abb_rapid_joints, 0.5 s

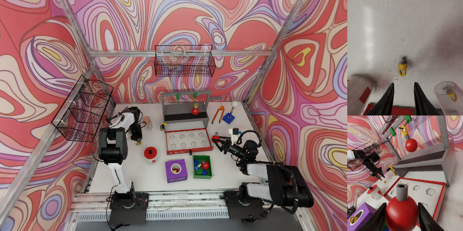R joints -3 74 8 58 -52 25, 287 -190 153, 66 75 -9, 61 -60 -51, 50. L joints -1 111 82 -61 0 -104, 355 299 63, -1 -1 -100, 98 22 -1, 34. Camera -140 69 891, 64 -1 -77, -2 -100 -1
T_ROB_R: MoveAbsJ [-3.4,73.9,8.3,58.1,-51.5,24.6], vmax, fine, tool0;
T_ROB_R: g_MoveTo 49.6;
T_ROB_L: MoveAbsJ [-1.4,111.1,82.3,-61.4,-0.1,-103.5], vmax, fine, tool0;
T_ROB_L: g_MoveTo 33.7;

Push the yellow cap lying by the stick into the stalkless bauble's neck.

T_ROB_R: g_MoveTo 47.6;
T_ROB_L: MoveAbsJ [-0.9,111.7,77.8,-56.2,-0.3,-98.1], vmax, fine, tool0;
T_ROB_L: g_MoveTo 35.0;
